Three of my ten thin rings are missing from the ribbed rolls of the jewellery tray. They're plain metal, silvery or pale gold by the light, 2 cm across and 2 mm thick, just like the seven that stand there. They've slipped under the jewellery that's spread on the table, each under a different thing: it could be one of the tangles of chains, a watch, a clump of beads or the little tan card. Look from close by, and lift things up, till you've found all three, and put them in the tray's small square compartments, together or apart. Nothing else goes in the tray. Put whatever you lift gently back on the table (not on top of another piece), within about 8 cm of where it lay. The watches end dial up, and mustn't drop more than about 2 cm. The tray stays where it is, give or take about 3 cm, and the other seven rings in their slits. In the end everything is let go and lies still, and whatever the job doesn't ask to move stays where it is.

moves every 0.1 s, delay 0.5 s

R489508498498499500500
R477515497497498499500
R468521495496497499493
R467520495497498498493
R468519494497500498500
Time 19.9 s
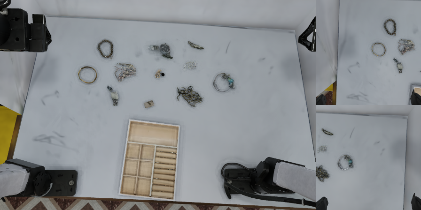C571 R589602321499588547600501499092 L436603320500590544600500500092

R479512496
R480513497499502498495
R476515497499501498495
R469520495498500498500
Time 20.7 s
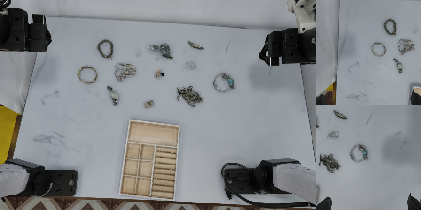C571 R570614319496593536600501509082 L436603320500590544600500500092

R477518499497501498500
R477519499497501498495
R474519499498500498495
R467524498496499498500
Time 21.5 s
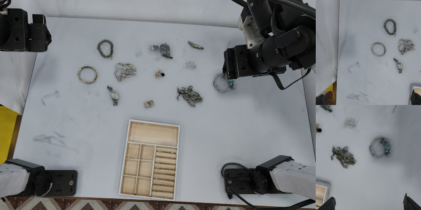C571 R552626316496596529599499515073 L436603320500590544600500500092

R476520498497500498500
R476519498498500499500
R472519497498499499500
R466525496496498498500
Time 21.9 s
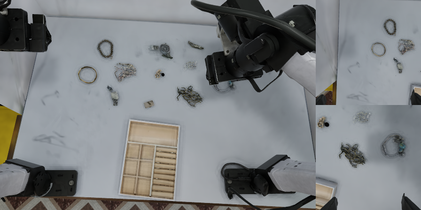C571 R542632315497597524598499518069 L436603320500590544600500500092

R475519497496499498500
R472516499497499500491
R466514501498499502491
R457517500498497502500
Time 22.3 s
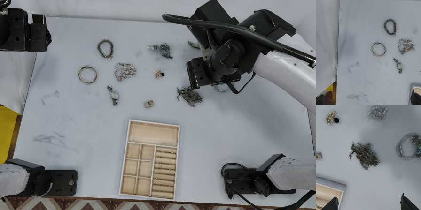C571 R533639315497598520598499521068 L436603320500590544600500500092

R467512500498498502500
R466512499498498503495
R463513500498498503495
R456518499497497503500
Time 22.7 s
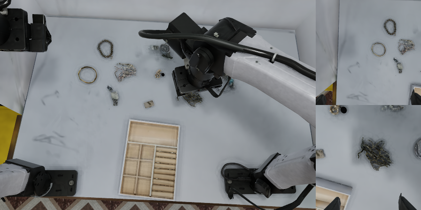C571 R526647313501599513597496524061 L436603320500590544600500500092

R466514498497498502500
R471515499497498502500
R473515501498498503500
R473517500497498503500
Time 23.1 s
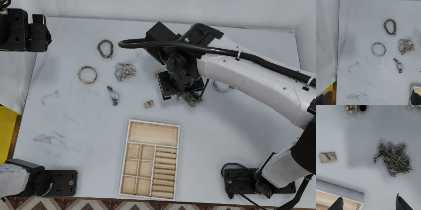C571 R517654312502600510596495527056 L436603320500590544600500500092

R476516498497498502500
R479513499498498503500
R482510501499498503500
R485508501498498503500
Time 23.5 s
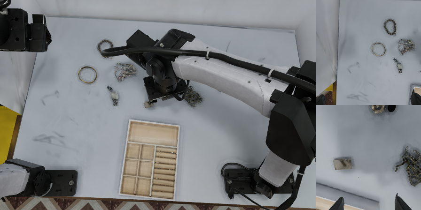C571 R508660311503600505595496530055 L436603320500590544600500500092

R486508501498498502500
R485507501499498503500
R485507502499497503500
R486507501499497503500
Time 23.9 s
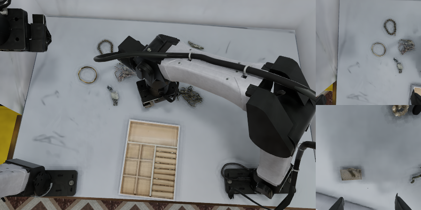C571 R504666311503600502595496532055 L436603320500590544600500500092

R487505501499497502500
R488502501500497502500
R488500502501498503500
R489499501501498503500
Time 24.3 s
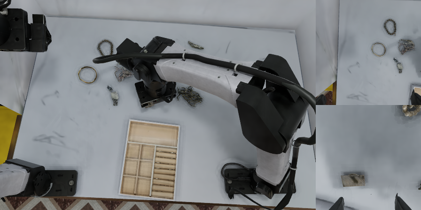C571 R503670311504600499595497532055 L436603320500590544600500500092

R490499501501498503500
R490499501500498502500
R492499501
R495500500
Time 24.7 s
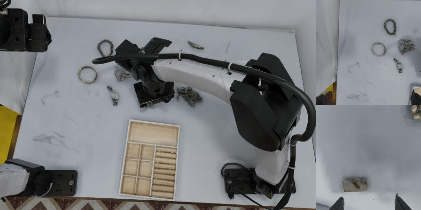C571 R502671311504600498595497533055 L436603320500590544600500500092

hold
hold
hold
hold
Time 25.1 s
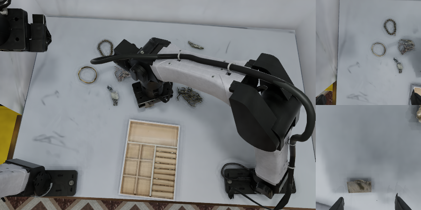C571 R500671311502600499594498533055 L436603320500590544600500500092

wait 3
R498501497
R496502495
R496504495
R498507497
R499508499
R502510499
R504512498
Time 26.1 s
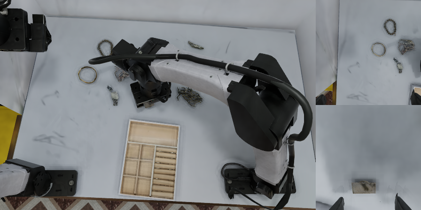C571 R499671311502600498594499535055 L436603320500590544600500500092

R505514496
R507515495
R509516494499502497500
R509514494499502498500
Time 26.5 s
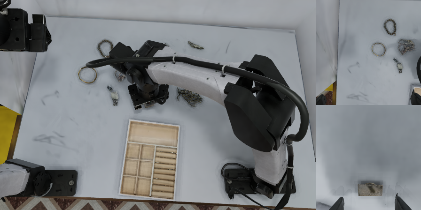C571 R497672310501600499593500536055 L436603320500590544600500500092

R509511494498502497500
R509508495498502497500
R508507495498502498500
R508506495499502498500
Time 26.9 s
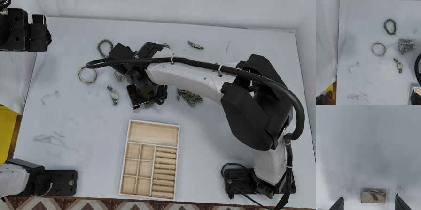C571 R496674311499600500593501536055 L436603320500590544600500500092

R508506495499502498500
R506504497
R506504497
R506504497
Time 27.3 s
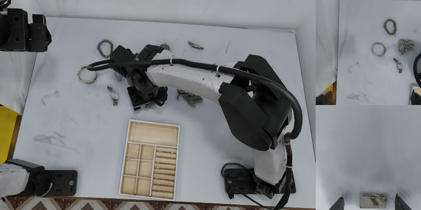C571 R497676311499600500593501536055 L436603320500590544600500500092

R506504497
R506504497
R506504497
R506504497
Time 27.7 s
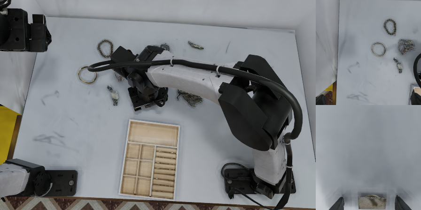C571 R497676310500600500594500535055 L436603320500590544600500500092

R506504497
R506504497
R506504497
R506504497499500498470
R506504497499500498470
R504504496498500499486
R503503497499500499495
R503503497498500499495
R504503497498500499495
R502498497499500499505
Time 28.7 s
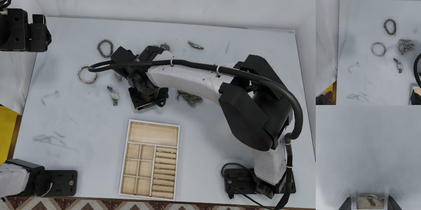C571 R498676310501600500594499535034 L436603320500590544600500500092

R502492498
R500487499
R499482501
R498482507501492502500
R496482513502485504500
R498482516503478505500
R500482518503474505500
R503482520504472505500
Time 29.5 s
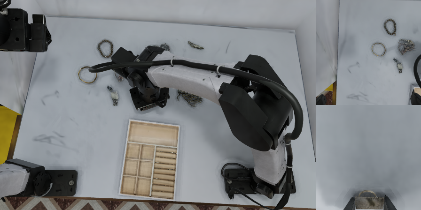C571 R499676309503600498594498535030 L436603320500590544600500500092

R504482519504471505500
R506482518504471504500
R507482517504471504500
R508482518504471504500
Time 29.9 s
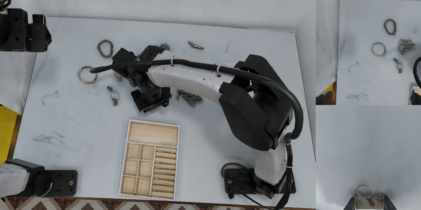C571 R501676308505600495588498547030 L436603320500590544600500500092

R508482518504470504500
R508484518504472504500
R507486518504474504500
R504491516505482504500
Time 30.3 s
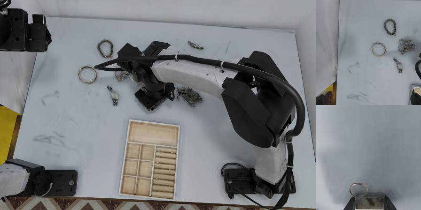C571 R503676310505600495573500569030 L436603320500590544600500500092

R502495515505489504500
R501495513505494503500
R501494513504497502500
R501494512504498502500
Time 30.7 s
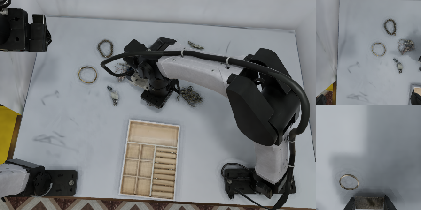C571 R507676312505600494551503586030 L436603320500590544600500500092

R501495512504499502500
R501495512504500502500
R501494512504500501500
R501494510503500501514
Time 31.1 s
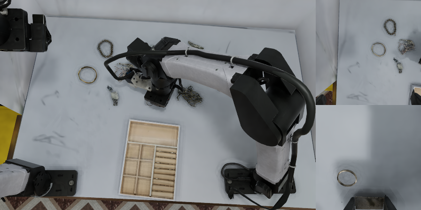C571 R508676313503600495541503591030 L436603320500590544600500500092

R500495506502500501513
R498495504502499501507
R498495503
R498495502
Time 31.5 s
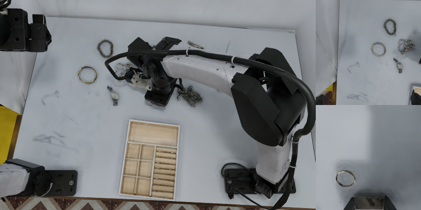C571 R508676314502600496540503592030 L436603320500590544600500500092

R497495502
R497492501501493501500
R497488501501485501500
R493486499501479501500
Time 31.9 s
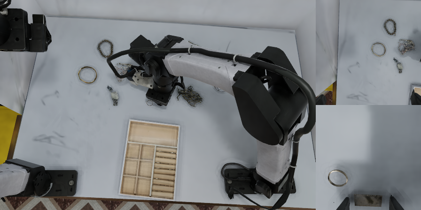C571 R508676316502600497540502592042 L436603320500590544600500500092

R488485498501476502500
R483486494501474502500
R479489490501472502500
R477492486501472501500
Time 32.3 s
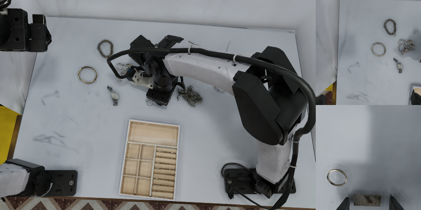C571 R508676316502600497537502593042 L436603320500590544600500500092

R479495486500474501500
R484497488499479500500
R487500490499482499500
R488503490499484499500
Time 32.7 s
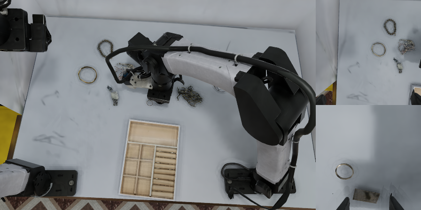C571 R507674316502600498516501599042 L436603320500590544600500500092

R489505490499485499500
R490507490498486498500
R491510491498483498500
R491513492498478498500
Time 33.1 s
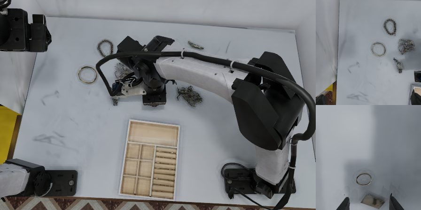C571 R501671313500600500493500600042 L436603320500590544600500500092

R494513492498482497500
R496512493498488497500
R496510494498493498500
R496509494498496498500
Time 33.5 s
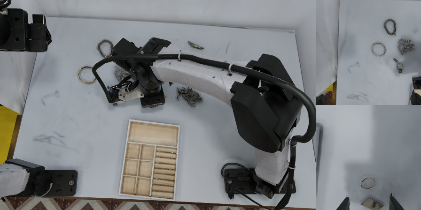C571 R499671312499600501479499598042 L436603320500590544600500500092

R496509494498497498500
R496509494498498498500
R497507495
R498504497
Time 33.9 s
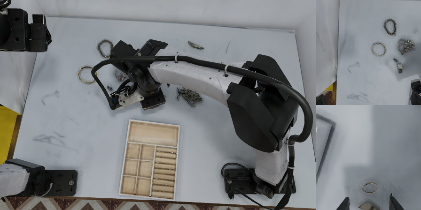C571 R498672311500600500465500594042 L436603320500590544600500500092

hold
hold
hold
hold
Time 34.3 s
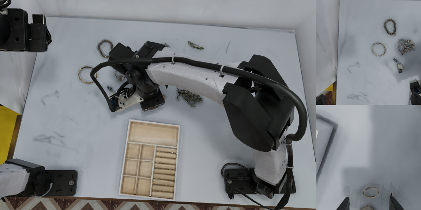C571 R498673311501600500463501593042 L436603320500590544600500500092

hold
hold
hold
R502500500
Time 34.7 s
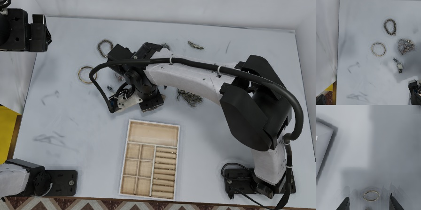C571 R497674310502600500462501593042 L436603320500590544600500500092

R504501501
R506501502
R509502502
R508502502
R508502500
R508504500
R508506500
R508507500
R508508500
R509509500
R509511499
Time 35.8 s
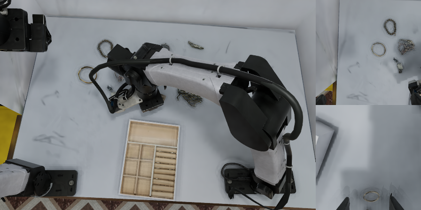C571 R497674310502600500461501592042 L436603320500590544600500500092

R510510499
R510509499
R510508499
R510508499
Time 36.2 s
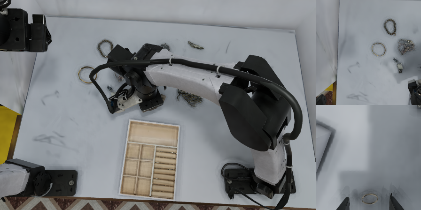C571 R497675311501600500461500592042 L436603320500590544600500500092

R510508499
R508506500
R506503501
R506503500
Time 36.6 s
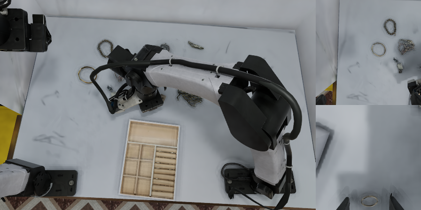C571 R497675311500600501461499592042 L436603320500590544600500500092

R506503501
R506503501
R506503500
R506503500
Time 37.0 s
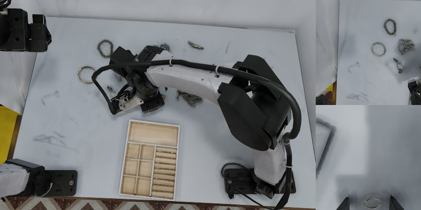C571 R498676310501600500461501592042 L436603320500590544600500500092

R506503501
R506503501
R505503500
R506503500
R505503500500501499467
R506503500500501499467
R507503498499500498486
R506503497499500498491
R506503498499500498491
R505503498499500498491
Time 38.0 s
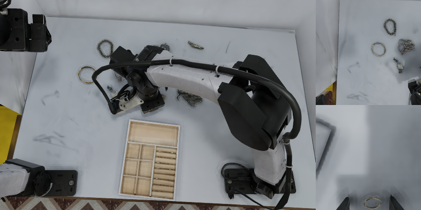C571 R497676311500600500461500592033 L436603320500590544600500500092

R505494498
R505486498
R504471493499506499490
R497456492502511501490
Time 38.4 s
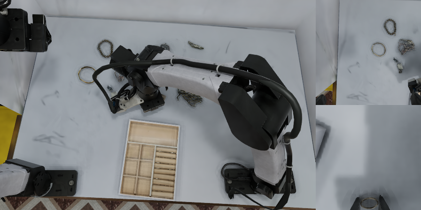C571 R497676311500600500462500592019 L436603320500590544600500500092

R489452485504514505490
R482449478507516509490
R481454470507515508490
R487467461505515506490
R493480458503516504490
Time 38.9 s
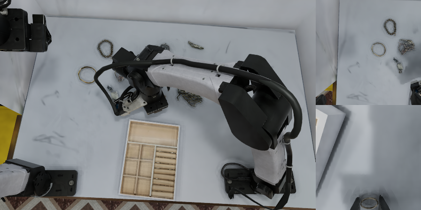C571 R502676308507600495464508593019 L436603320500590544600500500092

R495486456502516503490
R493485468503514504490
R491485469503514505490
R491486469503514506490
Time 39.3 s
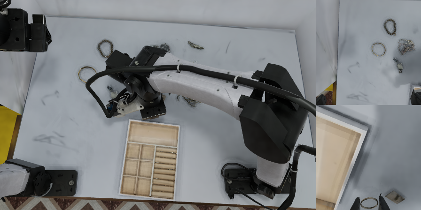C571 R500665300504600497476504597019 L436603320500590544600500500092

R491487467503513506490
R491487471503511506490
R491486480503510506490
R491489485502509506490
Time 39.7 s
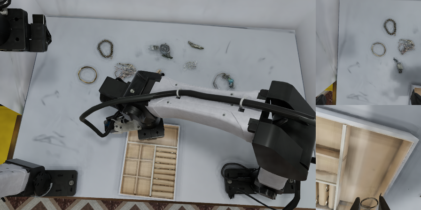C571 R500665287507600497488504599019 L436603320500590544600500500092

R491491488502508507490
R492492488502507506490
R492491489502506506490
R491491490502505506490
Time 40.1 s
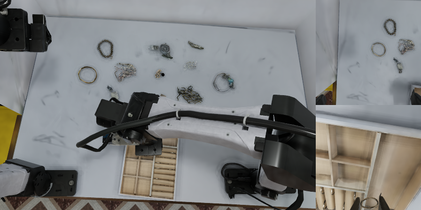C571 R500666277508600497497503600019 L436603320500590544600500500092

R491491490502505506490
R491491490502505506490
R491490492502504506490
R491488494502503506490
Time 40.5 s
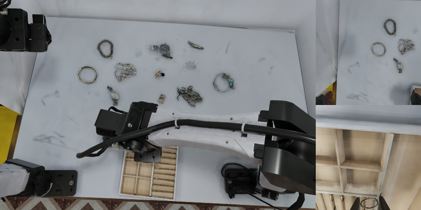C571 R500668274508600498504502600019 L436603320500590544600500500092

R491487496502502506490
R491487497502501506490
R491487497502500506490
R491486497502500506490
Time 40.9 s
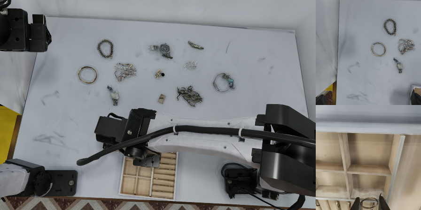C571 R500669271507600498509501600019 L436603320500590544600500500092

R492488498501500506490
R494492500501500504490
R497496501
hold
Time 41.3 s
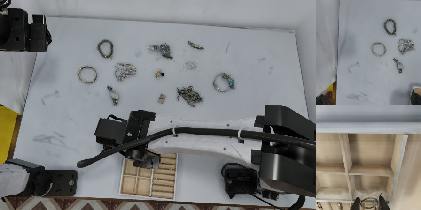C571 R500670271507600498511501599019 L436603320500590544600500500092

hold
hold
hold
hold
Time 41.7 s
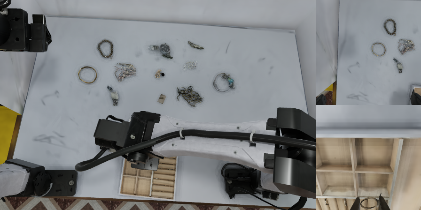C571 R498667270502600499511500599019 L436603320500590544600500500092

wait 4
R498499500
R498500502
R497501503
R498505504
R498509504
R499514504
R502519503
R506524502499500497490
R510528501499500495490
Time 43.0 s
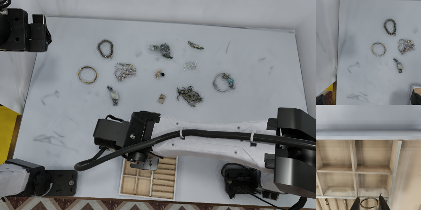C571 R497666270502600500511500599019 L436603320500590544600500500092

R514527500498500493490
R514522501499500493490
R512518501499500493490
R512517501499500494490
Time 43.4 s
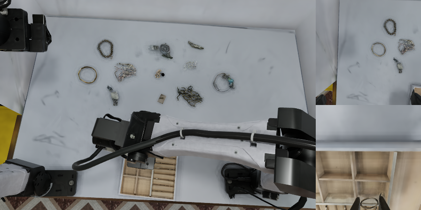C571 R494666271496600501511500599019 L436603320500590544600500500092

R511517501499500494490
R511517501499500494490
R510514500499500495514
R506508500499500497506
